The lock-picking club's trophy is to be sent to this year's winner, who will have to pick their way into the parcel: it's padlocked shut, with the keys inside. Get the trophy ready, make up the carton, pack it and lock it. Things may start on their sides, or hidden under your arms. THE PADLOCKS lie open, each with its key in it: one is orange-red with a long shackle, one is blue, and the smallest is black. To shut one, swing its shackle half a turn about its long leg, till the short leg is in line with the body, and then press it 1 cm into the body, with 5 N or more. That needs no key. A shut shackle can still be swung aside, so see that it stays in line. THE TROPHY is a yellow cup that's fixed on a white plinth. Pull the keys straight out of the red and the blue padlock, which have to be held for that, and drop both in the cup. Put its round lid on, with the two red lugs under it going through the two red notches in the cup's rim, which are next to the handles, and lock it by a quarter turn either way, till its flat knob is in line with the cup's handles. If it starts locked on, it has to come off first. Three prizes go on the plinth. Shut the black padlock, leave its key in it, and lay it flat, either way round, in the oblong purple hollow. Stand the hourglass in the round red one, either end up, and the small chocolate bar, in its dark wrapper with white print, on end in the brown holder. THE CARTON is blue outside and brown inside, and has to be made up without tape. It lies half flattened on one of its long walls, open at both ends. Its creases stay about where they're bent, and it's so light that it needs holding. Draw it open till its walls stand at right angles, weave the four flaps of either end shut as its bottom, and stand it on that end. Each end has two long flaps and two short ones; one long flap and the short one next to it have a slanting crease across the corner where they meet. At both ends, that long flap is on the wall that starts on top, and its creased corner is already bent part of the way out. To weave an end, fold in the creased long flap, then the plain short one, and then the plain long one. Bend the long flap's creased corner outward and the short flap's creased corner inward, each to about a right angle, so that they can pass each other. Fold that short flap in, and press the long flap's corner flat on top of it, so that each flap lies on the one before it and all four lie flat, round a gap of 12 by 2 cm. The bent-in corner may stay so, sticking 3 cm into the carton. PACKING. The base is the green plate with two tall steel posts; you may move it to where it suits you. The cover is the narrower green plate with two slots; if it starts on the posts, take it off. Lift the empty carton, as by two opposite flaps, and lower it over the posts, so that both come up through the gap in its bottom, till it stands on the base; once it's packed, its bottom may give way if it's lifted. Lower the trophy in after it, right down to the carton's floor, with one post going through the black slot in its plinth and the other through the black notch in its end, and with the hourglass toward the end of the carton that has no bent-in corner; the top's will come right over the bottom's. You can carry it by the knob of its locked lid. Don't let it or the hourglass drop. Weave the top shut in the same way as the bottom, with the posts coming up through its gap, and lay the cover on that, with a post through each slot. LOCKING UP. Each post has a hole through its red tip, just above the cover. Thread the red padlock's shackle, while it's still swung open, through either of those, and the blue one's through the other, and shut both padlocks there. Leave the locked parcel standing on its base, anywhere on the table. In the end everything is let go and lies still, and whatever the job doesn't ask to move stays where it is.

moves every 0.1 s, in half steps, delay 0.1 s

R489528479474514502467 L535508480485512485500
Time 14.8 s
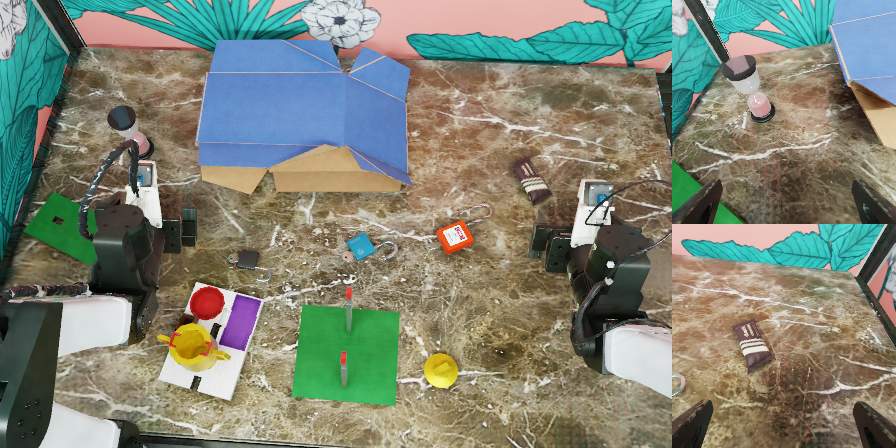C565 R582695342514546588599491489097 L421697354488542590598520503096

R479554455448528504467 L570514461470524468500
R444550448433540511483 L602492443460528447500
R428528449431550517500 L626468433457530433500
R411512452432554527500 L631454429453526425500
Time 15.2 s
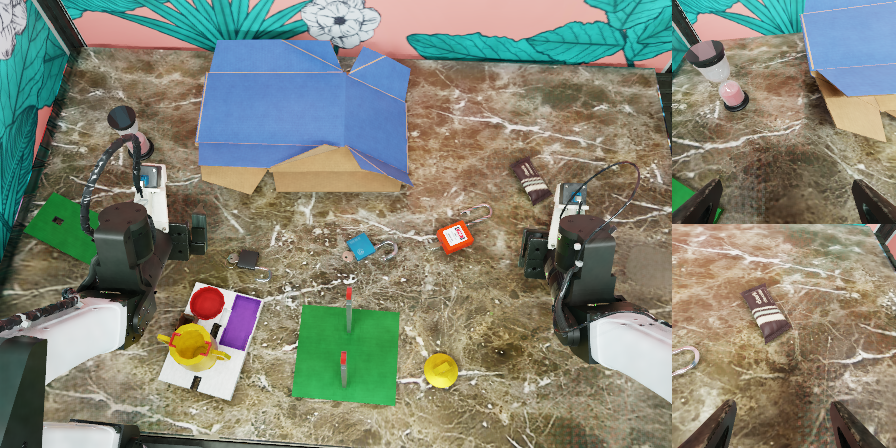C565 R573701339517565574599492485064 L431696350504552585600505492096

R404514444430558533500 L629456423447522423500
R406522438426562535500 L627464421435518426500
R405522432426564533500 L627466419429516429500
R403514434426566535500 L625462419423512433500
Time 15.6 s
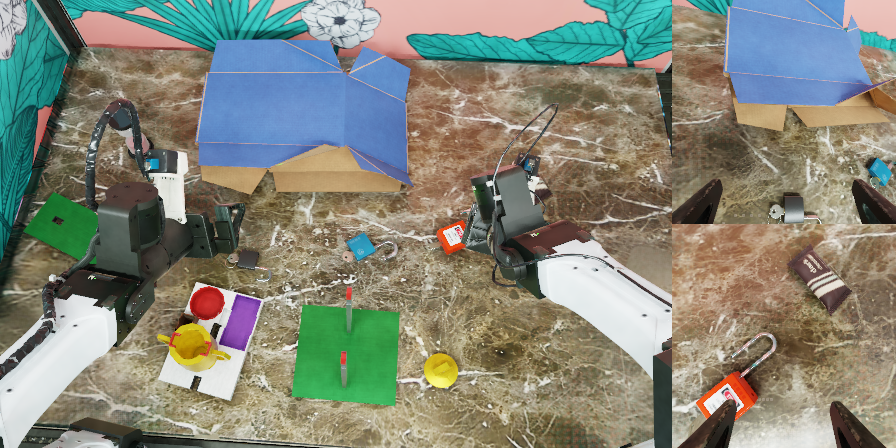C565 R553699340515585550594503467064 L451685342535560572593468482096

R397508435426566537500 L621460420420510437500
R393504435424564537500 L619454422416508442500
R389500433422562537500 L617454424412508446500
R385496438422560535500 L606456431415504456500
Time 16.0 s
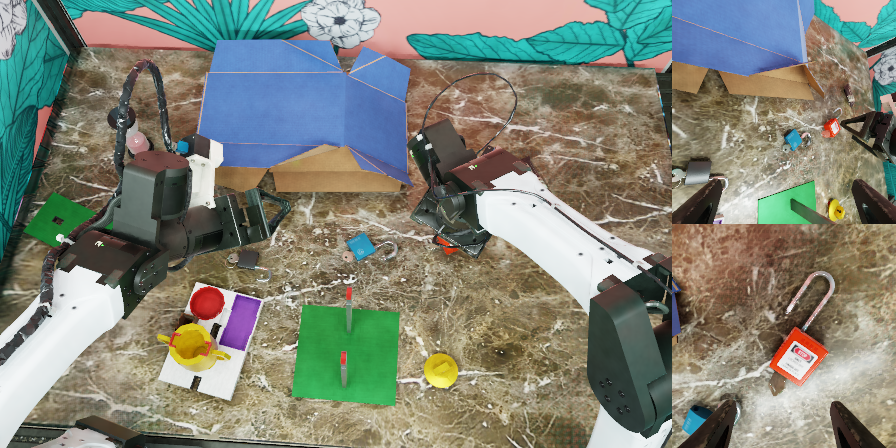C565 R533699339505598521580509441064 L471675334559565548577437492096

R382494440422560535500 L594456439421502463500
R394494449432554531500 L566468461442498474500
R411494454438548524500 L541478479463494483500
R442496468455536515500 L517492489477494490500
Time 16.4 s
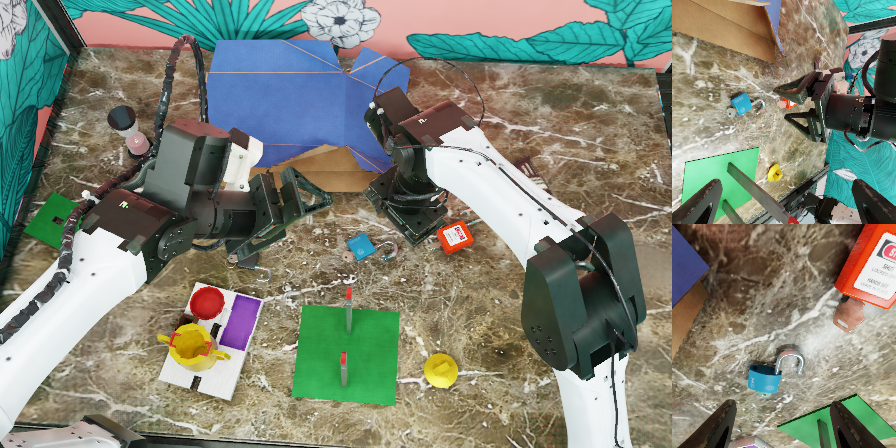C565 R513699339485599495561505421064 L485667329571565527564424511096

R463498485471528510500 L508494493486494495500
R481498491484518505500 L506496496492498497500
R488498501494510502500 L506496496494500498500
R494500498496506500500 L506498494
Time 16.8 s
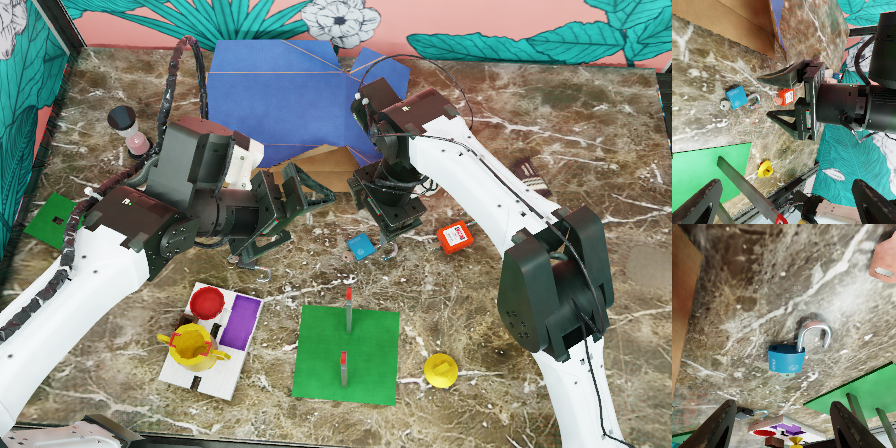C565 R506699341477597489550502414064 L486667328572564526562423518096

R498502496 L506498494
R501504490494502498500 L506498494
R503504488492500497500 L504498494
R503504486492500497500 L504498494
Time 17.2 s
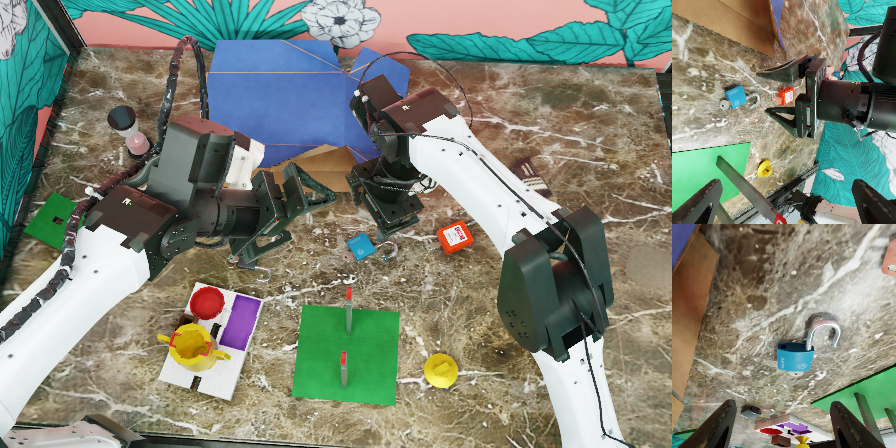C565 R505699342475596491549505413064 L486667328572564526562423518096

R503504486492500497500 L504498496
R505504484492500497500 L504498496
R505504484492500497500 L504498496
R505504484492500497500 L504498494
R505504484492500497500 L504498494
R505504484492500497500 L504498494
R505504484492500497500 L504500496
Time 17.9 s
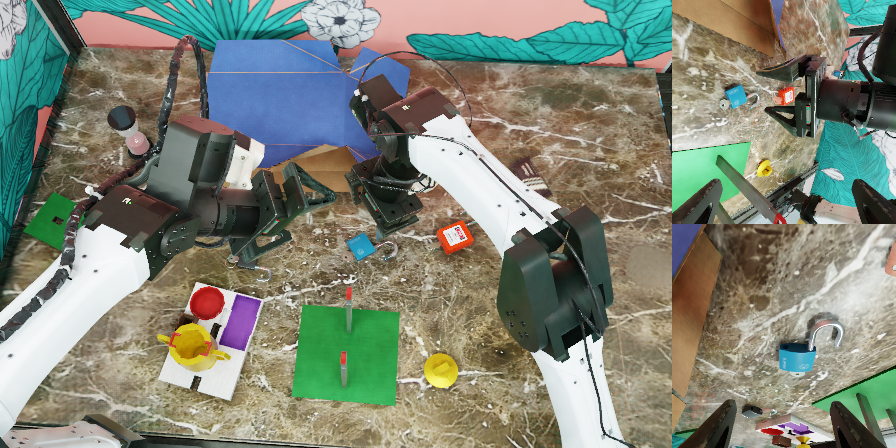C565 R505699343475596492549505413064 L486667328572564526562424518096

R505504484492500497500 L504498496
R505504484492500497500 L504500496
R505504486492500497500 L504500496
R503502488494500496500 L502500496
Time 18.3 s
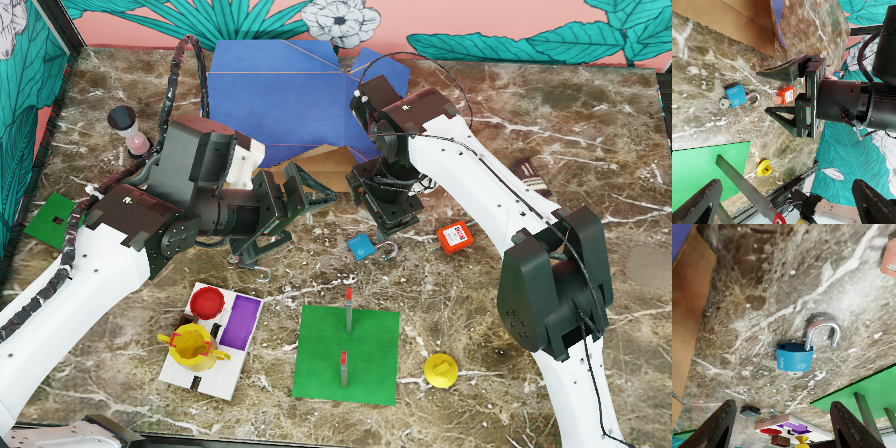C565 R506699342476597490549504413064 L487667328572565526562424519096

R501502492 L502500496
L502500496
L502500496
L502500496
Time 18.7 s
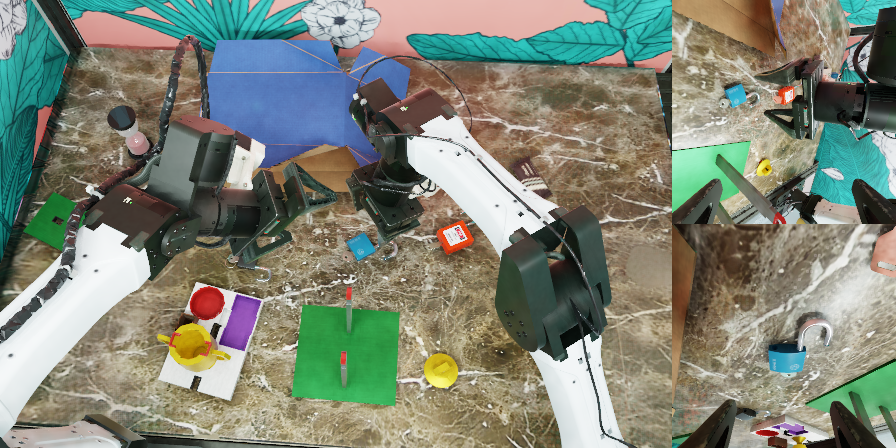C565 R506700340477597488549501413064 L487667328572565525562424519096

hold
hold
hold
hold
hold
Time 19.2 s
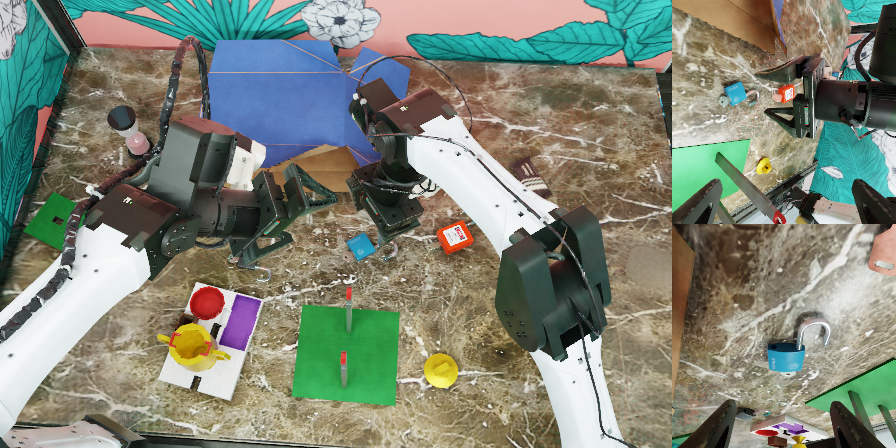C565 R506699340477597488549501413064 L487667328572565525562424519096

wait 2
R492522503502498502500
R484544505504498504500
R478566500504494504500
R477582492502490504500
R479578491500492502500
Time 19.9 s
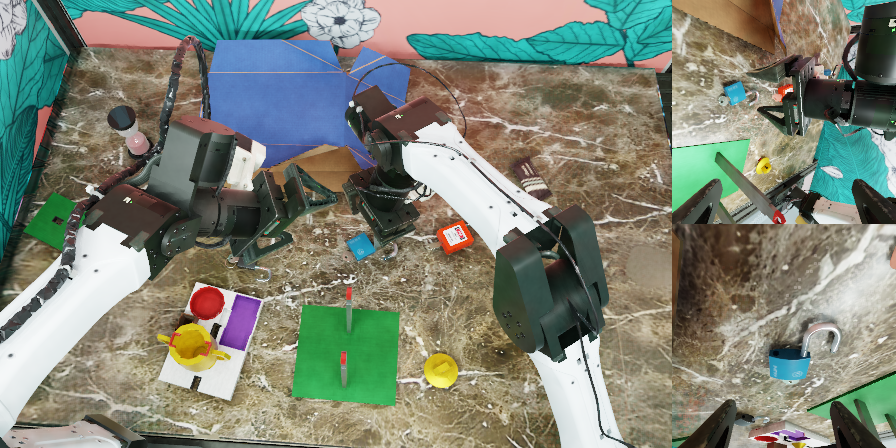C565 R504704340477597488550502414064 L487667328572564524562424519096

R483570491500496502500
R490552495
R495540492500500502500
R498526496
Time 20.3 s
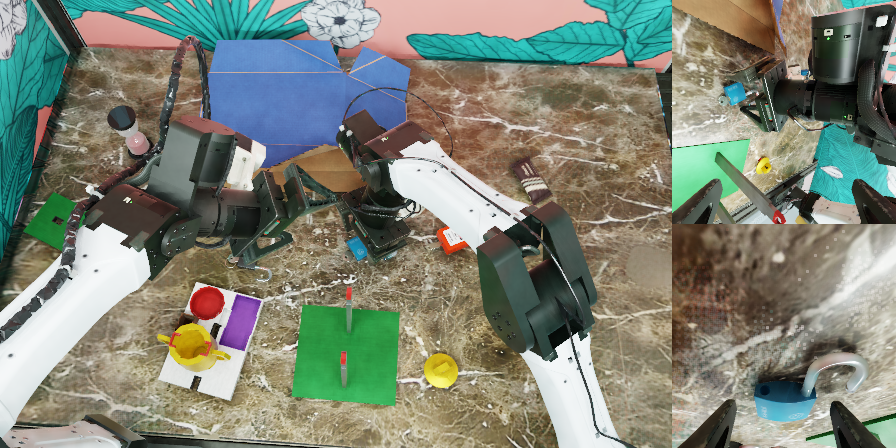C565 R502714338477596487552501415064 L487667328572564524562424519096

R498518498
R500506498
R500498498
hold
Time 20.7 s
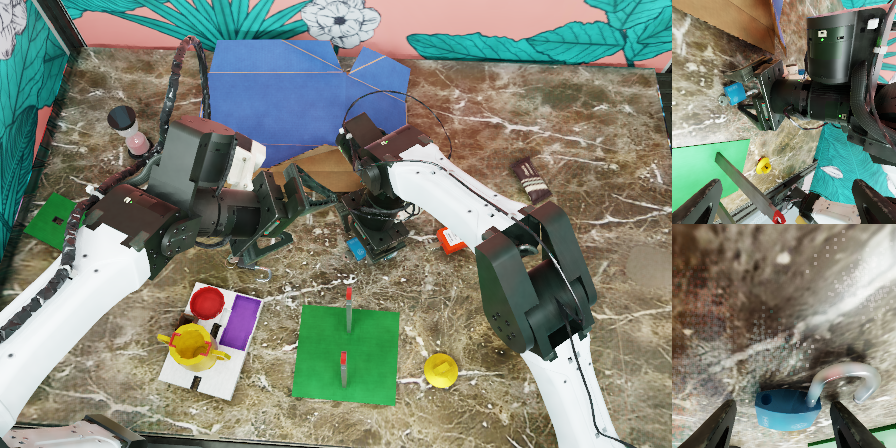C565 R502715338477596488552502415064 L487667328572564524562424519096

hold
hold
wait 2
R500496500500500500460 L511512509502498500460
R498494500500500500460 L521522517504496500460
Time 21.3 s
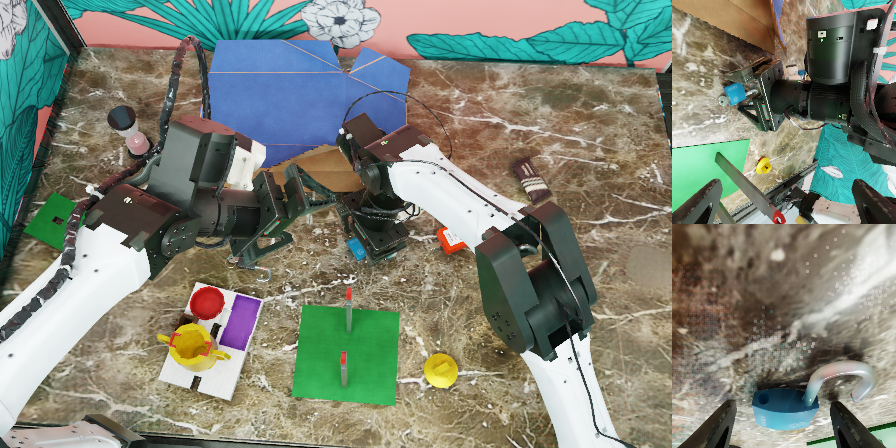C565 R502715337477596487552501415055 L487667328572565524562424519087

R500496498498500500479 L534530522506496500472
R502496496496500498487 L538532527508496499493
R500460498496500506487 L528530522504496500500
R500424500499500516487 L517528517
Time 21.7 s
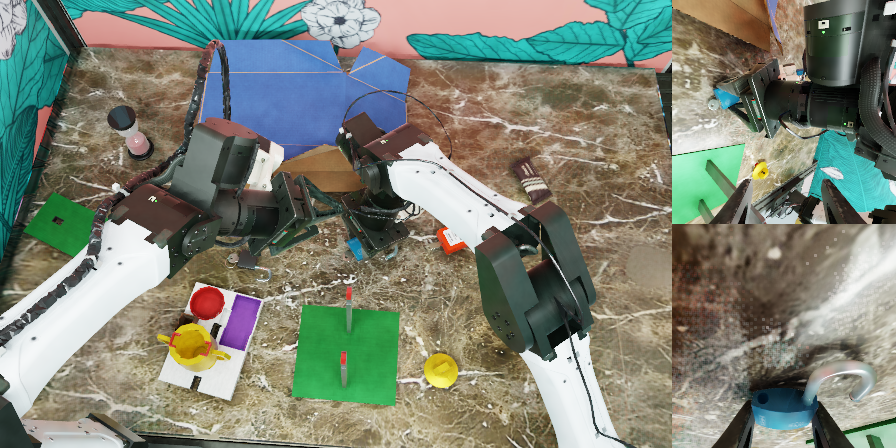C565 R502714337477596486552500415038 L493670329573564523561423518051

R502404498491506539490 L505520510502494502500
R506392494482512559490 L498514506502494502500
R518374497475520576490 L496512504
R525370490470522584490 L494512502500498502500
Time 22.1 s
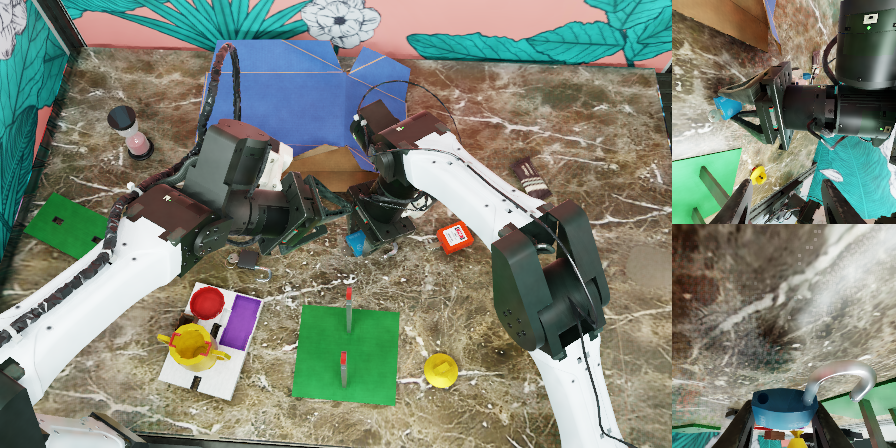C565 R502706337462590480548501412038 L495671330573564523561423519051

R525386488468522584490 L496510504502498502500
R523400482465522581490 L497508508504498502500
R511422487476516562490 L509516515508496501500
R503434492487510545490 L520522525510494499500
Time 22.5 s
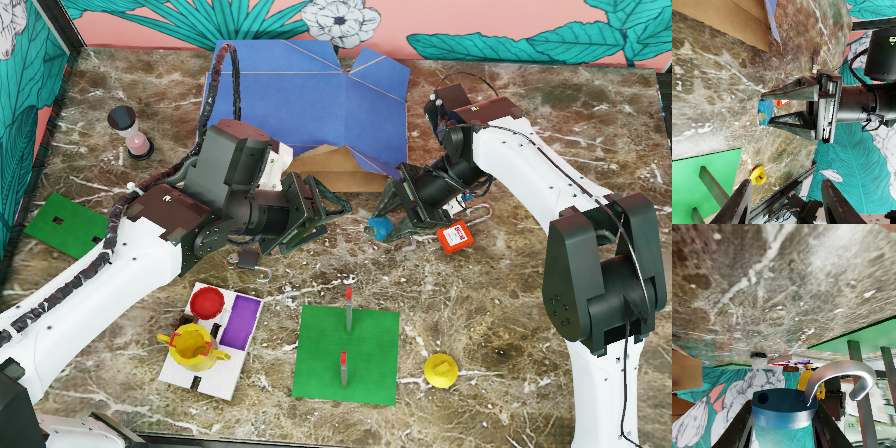C565 R510696337431568475533498406038 L495672330573564523561423519051

R496444494500504528490 L532534526508494499500
R495456492505500518490 L538544525506494502500
R495462492505500514490 L531542516502496502500
R496462494507498512490 L523536510500498502500
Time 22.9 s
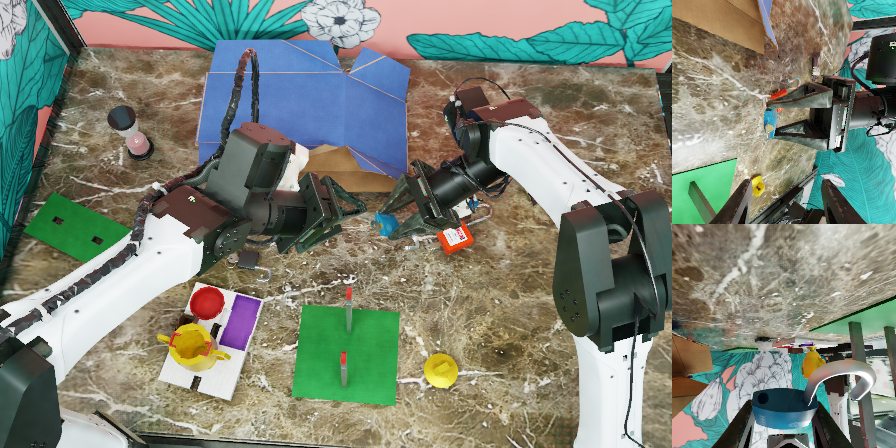C565 R511694337424560474529496404038 L501676332573564523561423518051

R496460494507498512490 L509520509
R496460494507498512490 L501512510
R496460494507500512490 L497506508
R496460494507500512490 L496506506
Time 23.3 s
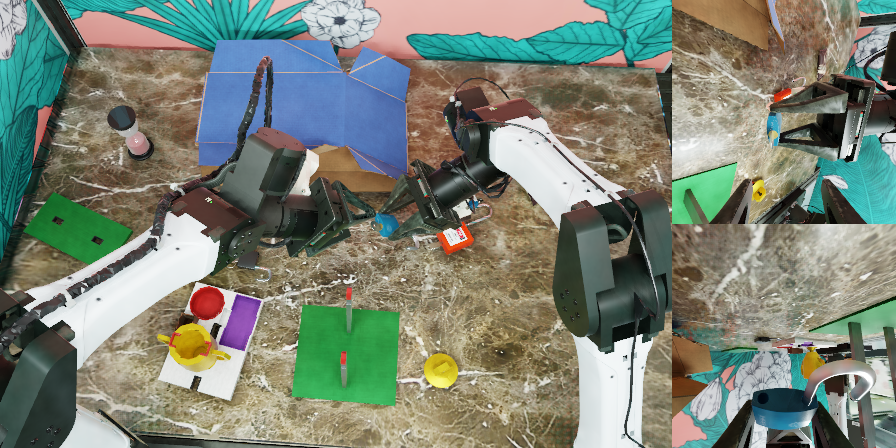C565 R511694337425560474529496404038 L503679332573564522561423519051

R496460494507500512490 L496508506
R496462494507500512490 L496508504
R496462494505500512490 L494510504
R496462496505500512490 L494510504
R496462496505500512490 L494510504
R496462496505500512490 L494510504
R496462496507500512490 L494510504
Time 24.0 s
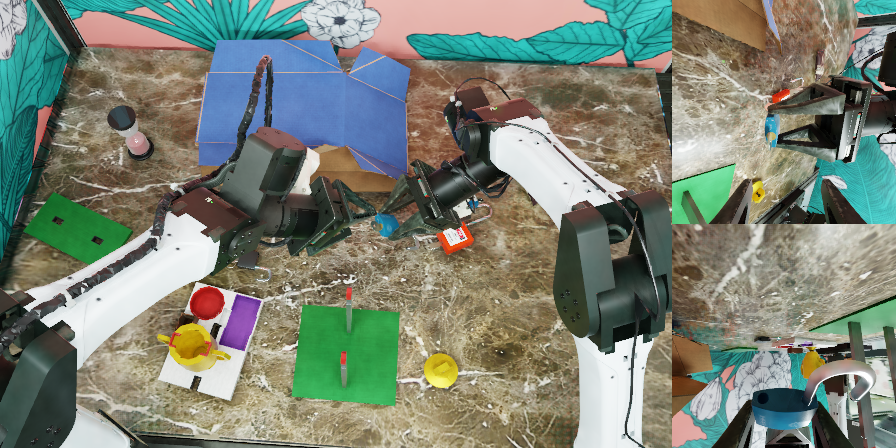C565 R511694337424560474529496404038 L503679332574564523561423519051

R496462496507500512490 L494508504
R496466494505500512490 L496504504
R496472494505500510490
R496478494503498508490
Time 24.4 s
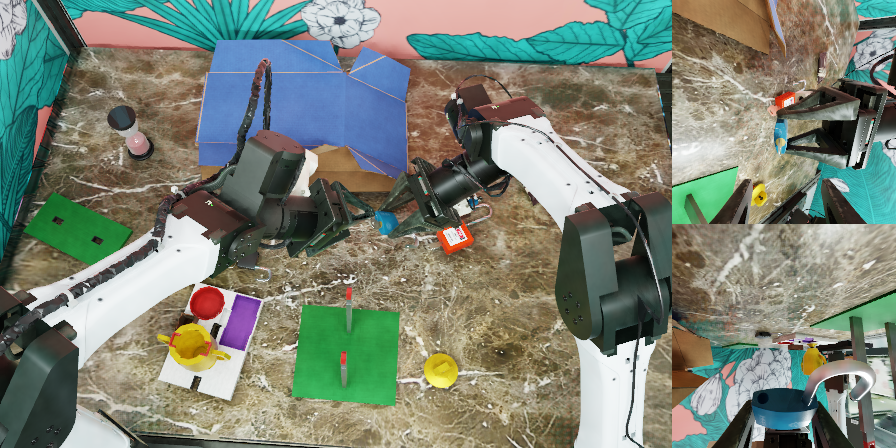C565 R511692337423559475529497404037 L503680333573564524561423519051

R498478494505498508490
R498476496505500508490
R498478496505500508490
R498478496505500508490
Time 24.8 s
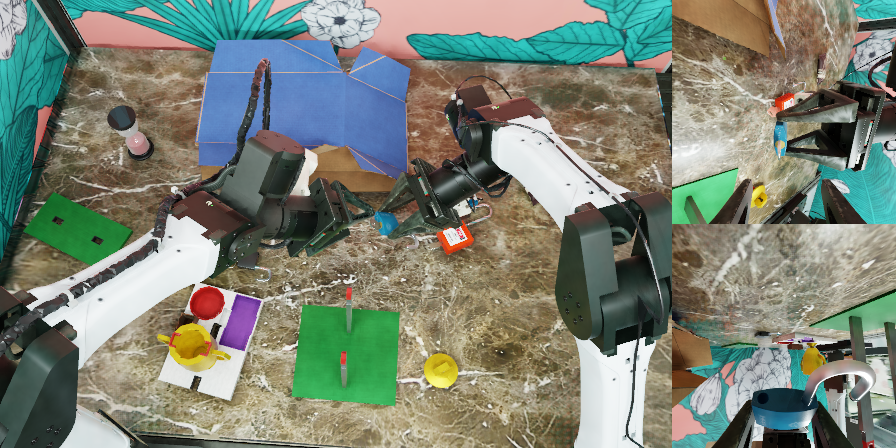C565 R511692337423559475529497404037 L503680333573564525561423519051

R498478496505500508490
R496476496505500508490
R496476496505500508490
R496478498505500508490
R498482500502500506490
R498486498502500506490
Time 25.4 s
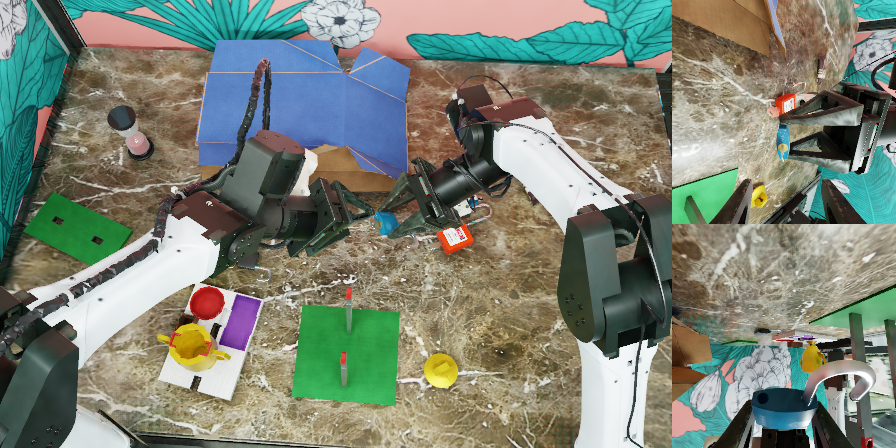C565 R511690337423558475529498404037 L503680333573564525561423519051

R498486498
R498486498
R498486498
R498486498
R498486498
R498486498
R498488498
R498490498
R498496500
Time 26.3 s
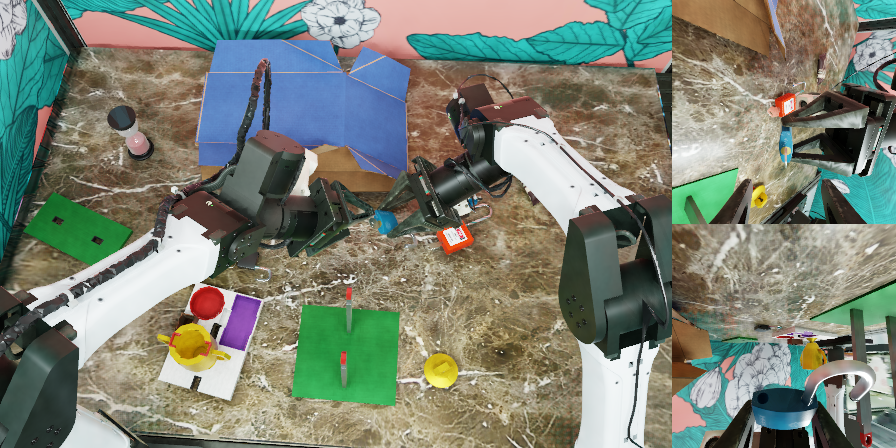C565 R510689337422557475530499404037 L503680333573564525561423519051

hold
hold
hold
L514494501494506502481
L528486502488512503481
